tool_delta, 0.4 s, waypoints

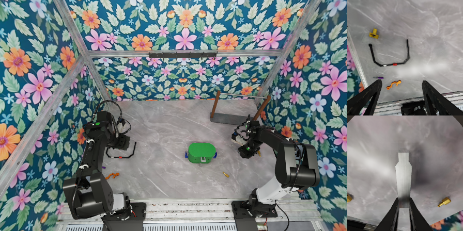R 398 849 386, -2 100 1, 83 1 56, 19. L -281 727 394, 6 96 27, 98 -1 -19, 78. Camera 888, -1 78 63, 100 1 0

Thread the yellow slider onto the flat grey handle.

R547474485504518474481 L530450545495514515484
